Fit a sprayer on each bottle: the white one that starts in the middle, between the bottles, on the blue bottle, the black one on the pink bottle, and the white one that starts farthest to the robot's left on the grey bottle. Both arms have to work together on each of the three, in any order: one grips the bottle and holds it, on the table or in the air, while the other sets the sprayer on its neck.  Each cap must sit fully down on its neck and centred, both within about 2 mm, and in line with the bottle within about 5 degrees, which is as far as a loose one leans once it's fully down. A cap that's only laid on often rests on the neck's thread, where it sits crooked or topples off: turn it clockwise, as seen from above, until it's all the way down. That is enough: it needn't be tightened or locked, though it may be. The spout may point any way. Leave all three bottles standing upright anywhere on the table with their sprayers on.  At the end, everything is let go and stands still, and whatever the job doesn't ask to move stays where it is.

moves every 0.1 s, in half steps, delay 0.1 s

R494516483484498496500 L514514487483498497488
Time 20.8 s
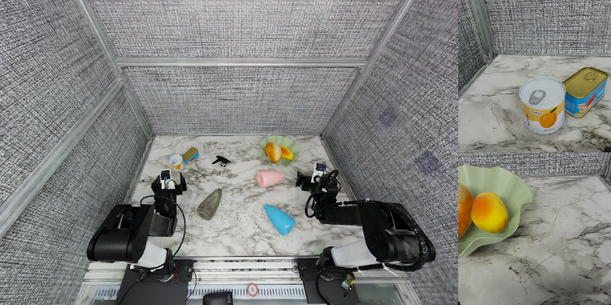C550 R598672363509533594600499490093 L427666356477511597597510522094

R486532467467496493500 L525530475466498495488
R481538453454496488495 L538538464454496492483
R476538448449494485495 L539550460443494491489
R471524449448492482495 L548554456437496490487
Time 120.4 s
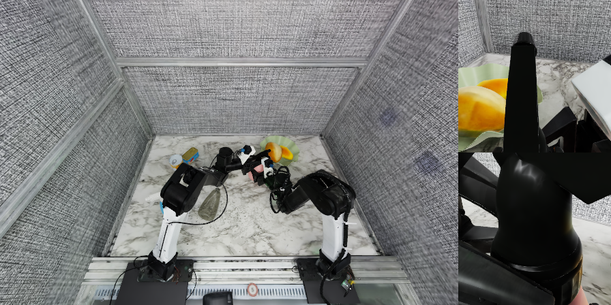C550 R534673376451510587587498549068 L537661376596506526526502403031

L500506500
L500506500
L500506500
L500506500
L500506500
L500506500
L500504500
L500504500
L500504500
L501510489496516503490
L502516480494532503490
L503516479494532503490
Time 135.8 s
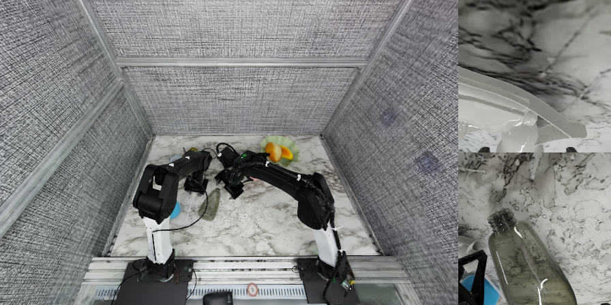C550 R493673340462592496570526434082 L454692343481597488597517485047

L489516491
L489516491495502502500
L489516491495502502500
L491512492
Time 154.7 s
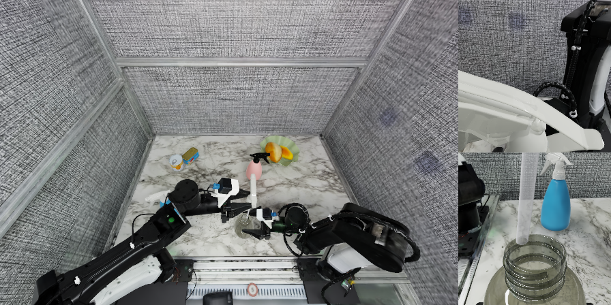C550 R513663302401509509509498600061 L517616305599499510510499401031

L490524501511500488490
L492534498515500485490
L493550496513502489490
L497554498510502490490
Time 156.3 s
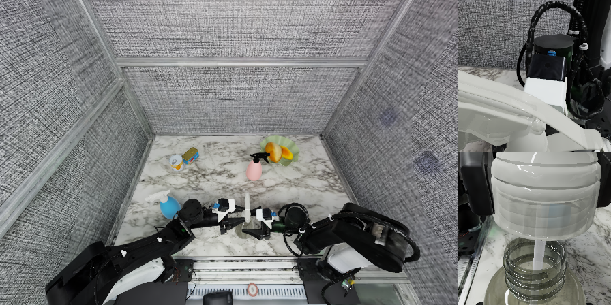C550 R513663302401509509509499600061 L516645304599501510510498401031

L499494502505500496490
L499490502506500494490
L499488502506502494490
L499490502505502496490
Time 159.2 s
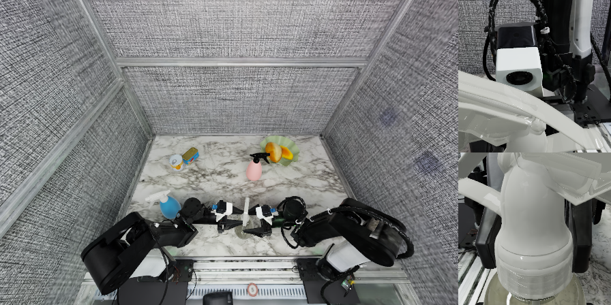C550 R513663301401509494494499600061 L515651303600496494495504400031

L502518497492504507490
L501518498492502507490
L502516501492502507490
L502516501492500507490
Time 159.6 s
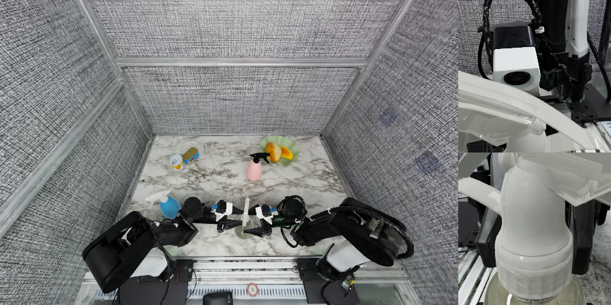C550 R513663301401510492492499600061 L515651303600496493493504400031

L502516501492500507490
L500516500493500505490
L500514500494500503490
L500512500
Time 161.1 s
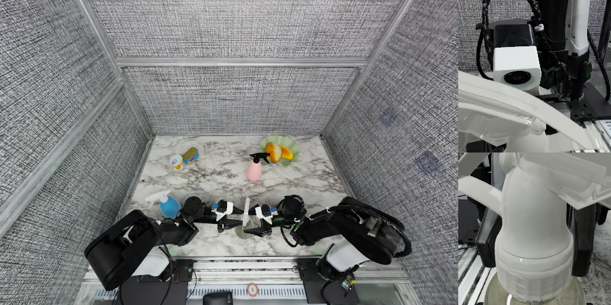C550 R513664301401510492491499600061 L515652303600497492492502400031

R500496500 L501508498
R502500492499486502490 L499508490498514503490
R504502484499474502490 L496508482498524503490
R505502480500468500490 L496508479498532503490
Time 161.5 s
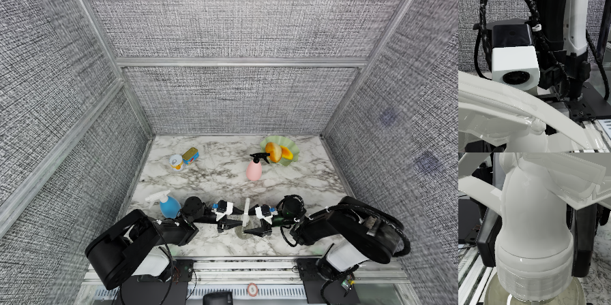C550 R513664301401510489489500599061 L515652303600497491491501400031

R505496487502474501490 L499500486499530502490
R504496493502480501490 L500498491499524502490
R502498501500484500490 L500498500498518503490
R500500504500484500490 L501498503497516505490
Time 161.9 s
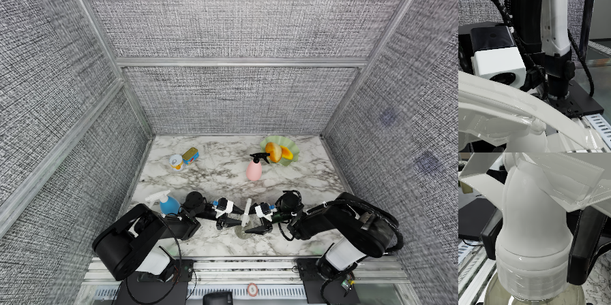C550 R513663301403509478478498598061 L516651302598497480480503402031

R502502501497490498490 L500502500495512504490
R502506497496492495490 L501506498495508504490
R503510495496496495490 L501508494496506503490
R502508497496498495490 L500506496498506503490
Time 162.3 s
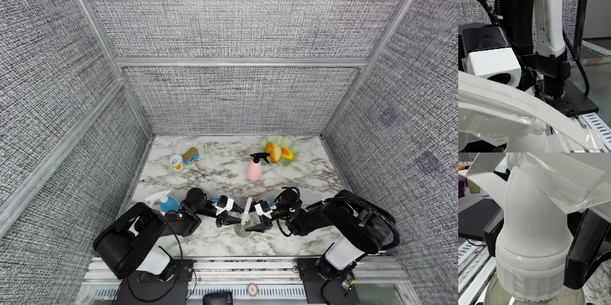C550 R513663302404508474473497596061 L516651303597497476476503403031

R502506497 L499504497
R501504498 L501504498
hold
hold
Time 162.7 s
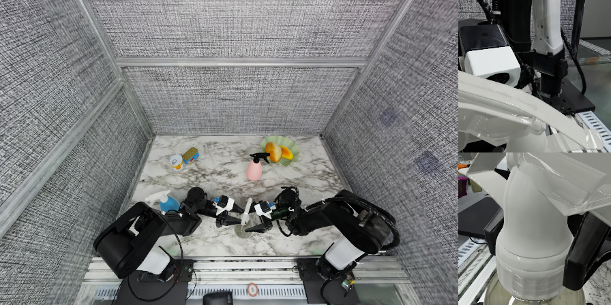C550 R513663301404509473472498596061 L516652303597498475475500403031

hold
hold
hold
hold
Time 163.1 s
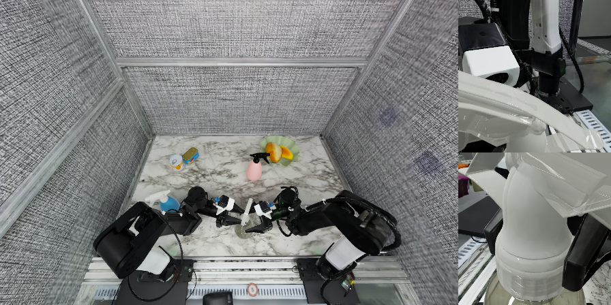C550 R513664301404510472472499596061 L516652302596499473473500404031

hold
hold
L500500500501498498521
L500500500501498498521
L500500500500498500519
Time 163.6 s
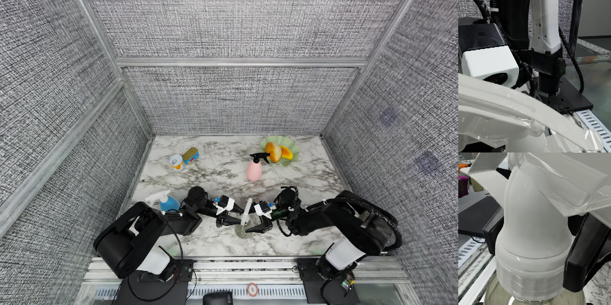C550 R513662301404509472472497596061 L516653302596499473473499404041

R505516496493500496490 L500488500505498496500
R505520496491500495490 L500488500505500496500
R505520496491500495490 L501488498505500496500
R505522496491500495490 L481488501504502497500
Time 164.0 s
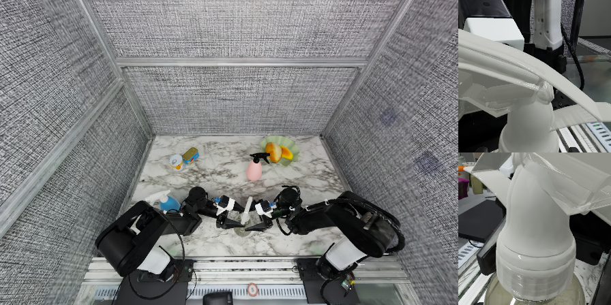C550 R512660301404507472471494596061 L516653303597500474474498403050

R505522496491502492490 L462488502504506497500
R505520496491502492490 L442490504498506499500
R505514496492500493490 L433492506495508502500
R513506498495490497490 L433476508498496499500
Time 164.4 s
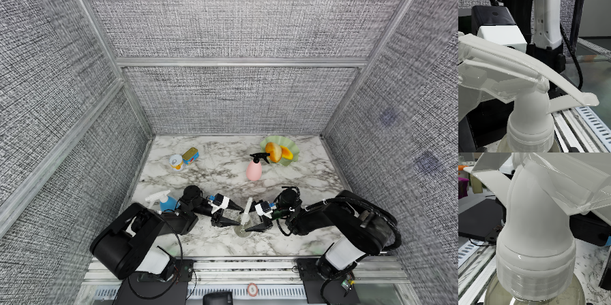C550 R513662301404508472472496596061 L510653304597499475475497403050

R519500499496482500490 L441460508504488497500
R522494501496476503490 L450452507509484496500
R515492497498474503490 L466462508505486498500
R510504499501482503490 L482482508500492500500
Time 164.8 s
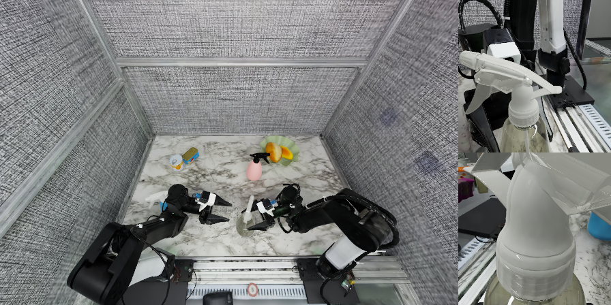C550 R515663303405508468468499595061 L500647306598498482482502402050

R506516501503490504490 L493498505495496502500
R504522505503496502490 L498502503
R502516508507498504490 L498502503
R502504505509498505490 L498500503
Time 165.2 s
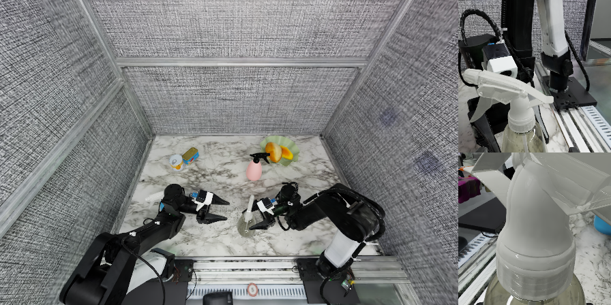C550 R516666304406508465465502594061 L499646307599498484484501401050

R501506503509496505490 L498498503
R500508500507496504490 L500498504
R500510500507496504490
R498508499505496503490
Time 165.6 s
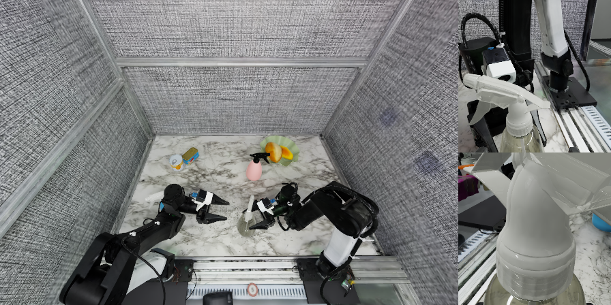C550 R516668304406508466466502594061 L499646307599498484484500401050

R499508497505496503490
R500506500503498502514
R500506500502498501507
R500506500500498500506
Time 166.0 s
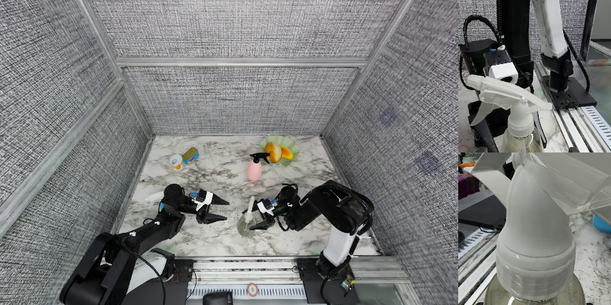C550 R517669304407507465465500594066 L499646307599498484484500401050

hold
hold
hold
hold
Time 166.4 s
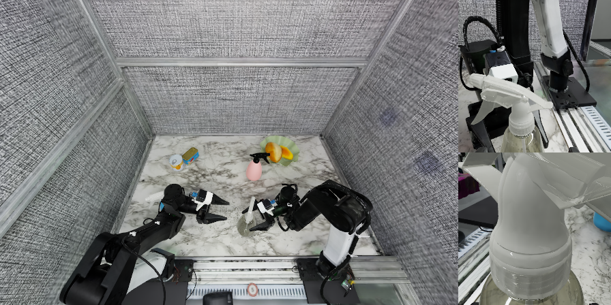C550 R517669304407507465465500594068 L499646307599499484484500401050

R500500500502498501526
R498498499502498501526
R498498499502498501514
hold
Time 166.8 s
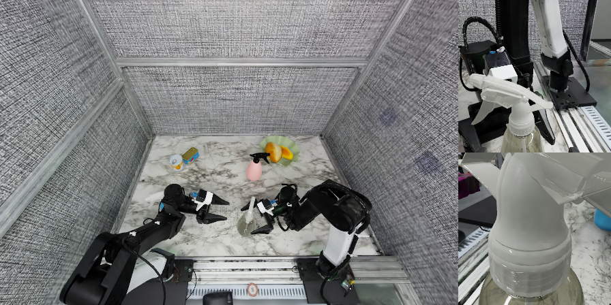C550 R517669304407507465465500594093 L499646307599498484484500401050

hold
hold
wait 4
R526502503501500494500
R553502504504500489500
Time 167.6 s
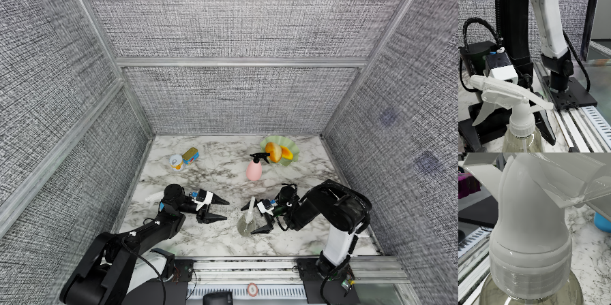C550 R517670304407507464464500593093 L499646307599498484484500401050

R573494513505500482500
R573474497503496483500
R599456487494490474500
R608442487494492465500
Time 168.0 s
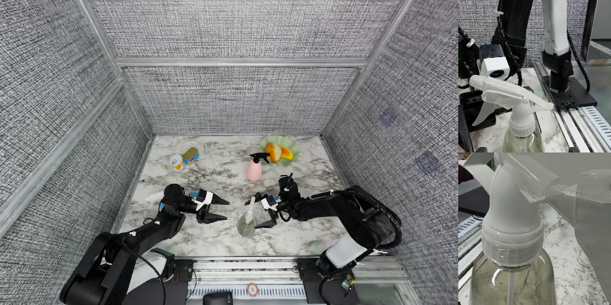C550 R521669309406513467466493594093 L499646307599498484484500401050

R616416494501494462500
R607410484502494464500
R604390483508494465500
R591394468505492471500
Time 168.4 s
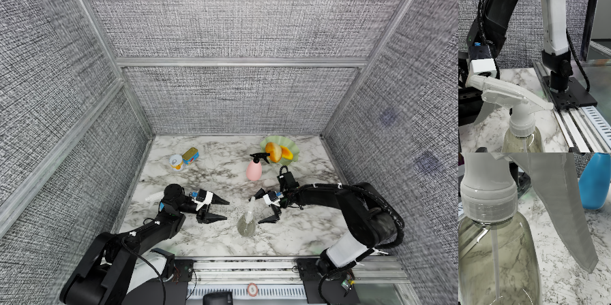C550 R526670315407521470468493595093 L499646307599498484484500401050

R584384469510492474500
R568400460506490481500
R549426454499490486500
R529462448490490490500
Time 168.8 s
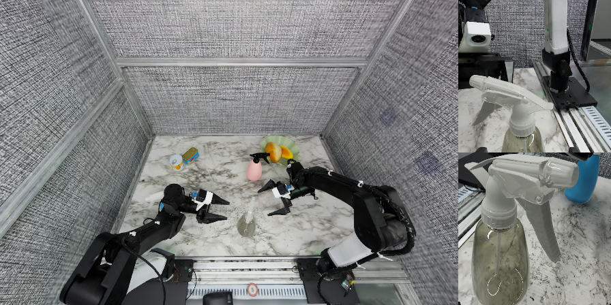C550 R535657318409532474468484593093 L499646307599498484484500401050

R516488451482494492500
R510492466485496494500
R507492474487498495500
R506492478489500496500
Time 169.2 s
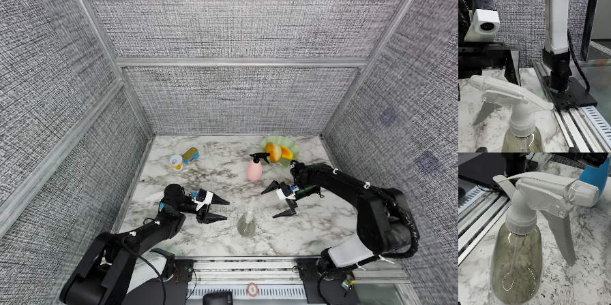C550 R537655315411534471464486592093 L499646307599498484484500401050

R505492482490500497500
R503492486492500498500
R501496489494500499500
R501498494
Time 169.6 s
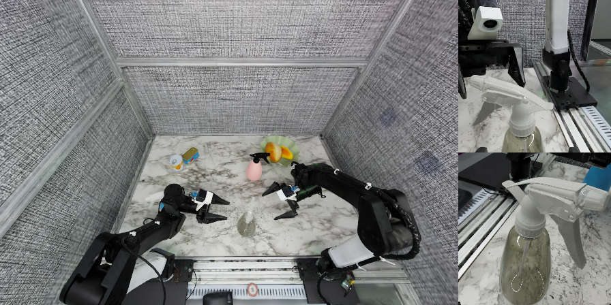C550 R537654313411535469464490593093 L499646307599498484484500401050

hold
hold
hold
hold
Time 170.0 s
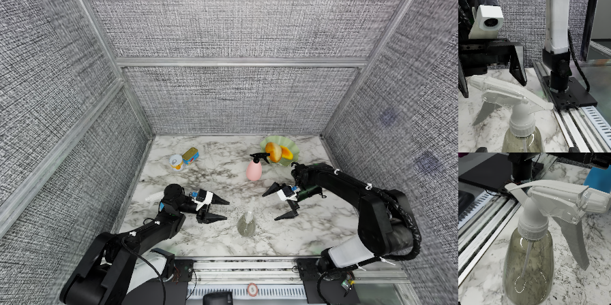C550 R538654312412534469464492593093 L499646307599498484484500401050

hold
hold
hold
hold
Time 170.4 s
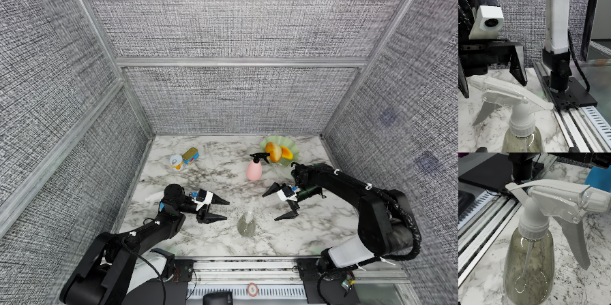C550 R538654312412534468464492593093 L499646307599498484484500401050

hold
hold
hold
hold
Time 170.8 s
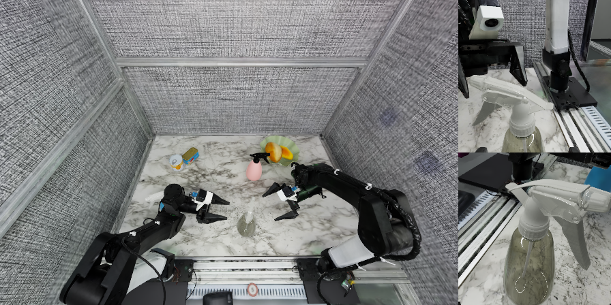C550 R538654312412534468464492593093 L499646307599498484484500401050

hold
hold
hold
hold
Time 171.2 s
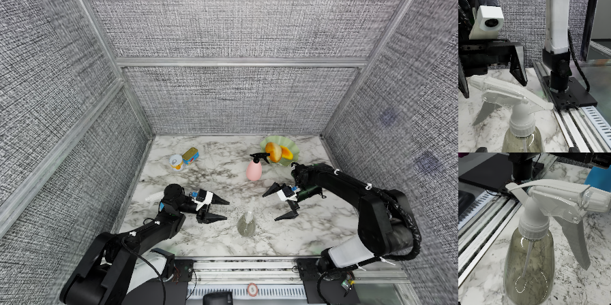C550 R538654312412534468464492593093 L499646307599498484484500401050

done
